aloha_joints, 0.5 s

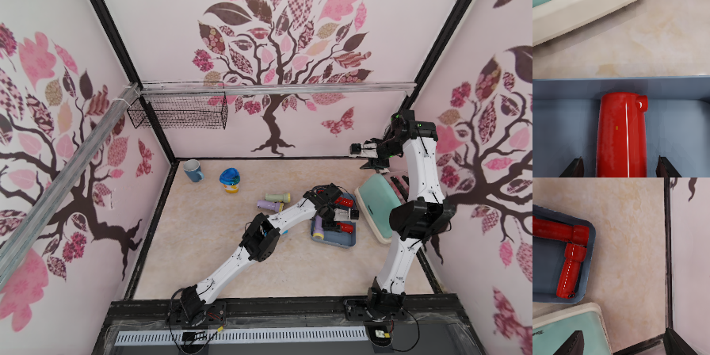R joints -9 120 139 -88 -22 -96, 450 -317 287, 41 32 -85, 91 -7 41, 58. L joints -55 157 145 -45 26 46, 309 -256 38, -7 -64 -76, -96 26 -13, 51. Camera -125 66 879, 64 -1 -76, -2 -100 0
[-0.955, 2.747, 2.524, -0.780, 0.447, 0.797, 0.54, -0.159, 2.095, 2.430, -1.529, -0.391, -1.674, 0.62]

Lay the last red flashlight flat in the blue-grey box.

[-0.963, 2.689, 2.477, -0.791, 0.432, 0.783, 0.50, -0.159, 2.095, 2.430, -1.529, -0.391, -1.674, 0.62]
